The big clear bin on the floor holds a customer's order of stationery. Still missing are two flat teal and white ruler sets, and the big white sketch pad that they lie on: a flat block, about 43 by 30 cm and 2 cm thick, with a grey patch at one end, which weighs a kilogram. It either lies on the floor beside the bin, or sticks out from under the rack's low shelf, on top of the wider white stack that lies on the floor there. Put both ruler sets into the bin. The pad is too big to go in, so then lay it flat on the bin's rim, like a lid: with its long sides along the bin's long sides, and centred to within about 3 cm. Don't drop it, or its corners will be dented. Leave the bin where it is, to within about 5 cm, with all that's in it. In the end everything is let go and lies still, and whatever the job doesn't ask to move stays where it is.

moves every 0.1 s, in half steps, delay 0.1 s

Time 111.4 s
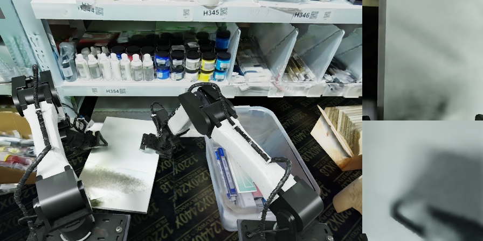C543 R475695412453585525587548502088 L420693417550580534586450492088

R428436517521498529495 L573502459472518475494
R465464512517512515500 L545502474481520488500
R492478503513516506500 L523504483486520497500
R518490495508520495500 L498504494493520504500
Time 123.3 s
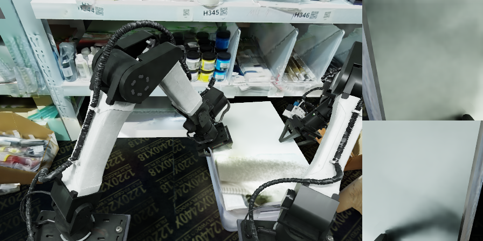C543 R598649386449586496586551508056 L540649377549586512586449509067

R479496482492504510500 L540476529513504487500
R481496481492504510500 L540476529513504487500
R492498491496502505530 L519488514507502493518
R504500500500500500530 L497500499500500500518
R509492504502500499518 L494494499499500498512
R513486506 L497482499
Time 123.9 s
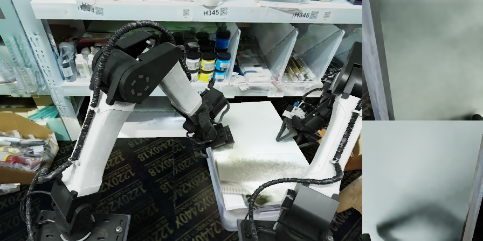C543 R597649385449586495585552508085 L539650377548587513587451509084

R519472507 L496466498
R524458508 L488454496
R533438507 L483430499500502493500
R539424502 L486406504502502492500
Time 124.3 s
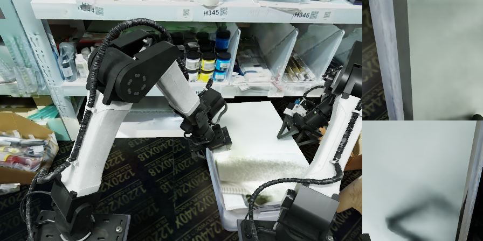C543 R598646387449586496586551508085 L536649375546588511588454509085

R538412497 L496386512506502487500
R533406493 L503374517508502483500
R525416491 L508388516508502483500
R519426488 L511404514507502484500
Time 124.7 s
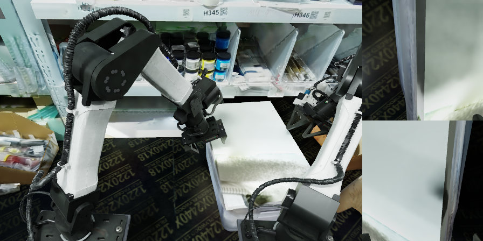C543 R604635389449586498585551507085 L529638374543590510589456510085

R513448487 L520426516507502484500
R510462486 L527438521508502483500
R510472489 L533440526510502482500
R512476493 L537438529511502479500
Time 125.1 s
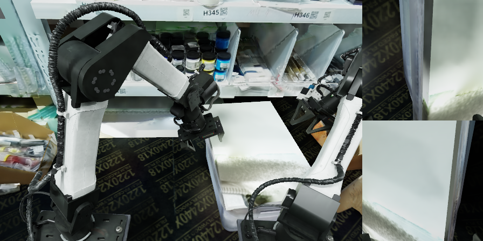C543 R604631388447585495584553507085 L527636372541591508590459511085

R514476496 L539438532512502478500
R514478496 L540436534514502477500
R513478499 L540440529512502478500
R509482499 L533456519510502482500
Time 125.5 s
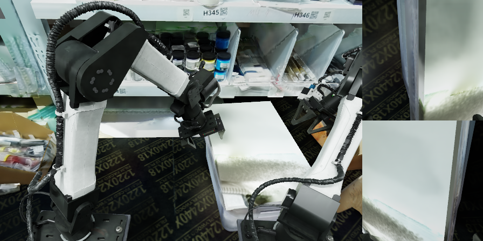C543 R605630387448585495585553507085 L529632375544589511589455510085

R506484501 L524476511506502487500
R501488502 L515494505502502492500
R502488503 L508498502
R502490503 L506500501
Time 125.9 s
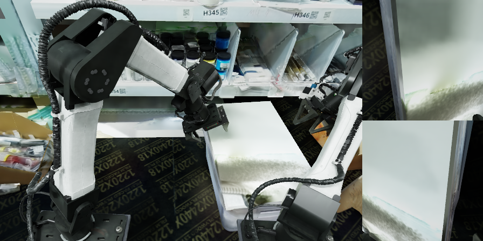C543 R606630387448585495585552508085 L531628376548587512586450508085

R499496503
R499500503 L498504501
L498504501
L497506499
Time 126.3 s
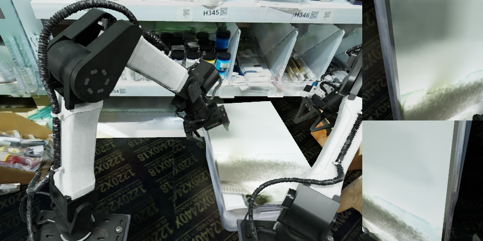C543 R606628387449586495585551508085 L532628376550586512586449507085

L497506499
L497506499
L497506499
L497506499
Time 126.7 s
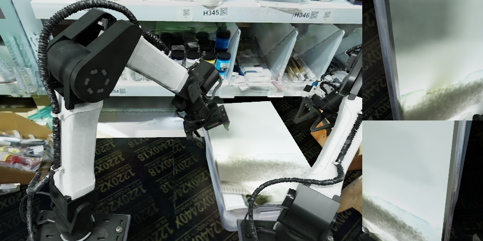C543 R606628387449586495585551508085 L532628376550586512586449507085

L497506499
L499506498
L499504498
L499506498
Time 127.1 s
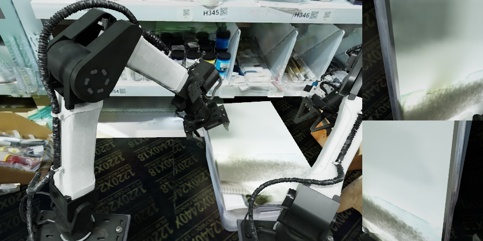C543 R606628387449586495585551508085 L532628376550586512586449508085

L499504498
L499504498
L499504498
L499504498
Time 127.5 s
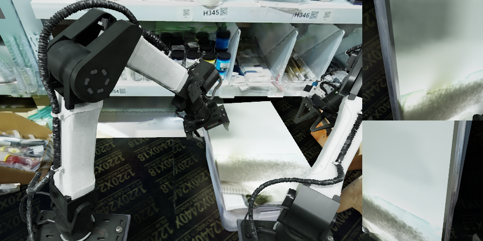C543 R606628387449586495585551508085 L532628376550586512586449508085

L499504498
L499504498
L499504498
L497504499
L499504498
L499504498
L499504498
done
